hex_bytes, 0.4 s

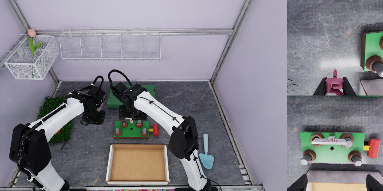R -52 708 455, -3 98 22, 100 3 -1, 86. L -240 752 453, 0 98 18, 99 2 -10, 23. Camera 864, 0 76 65, 100 0 0

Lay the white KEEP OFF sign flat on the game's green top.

82877580180D7FF7F10CA7F37817F581F80E808DDE
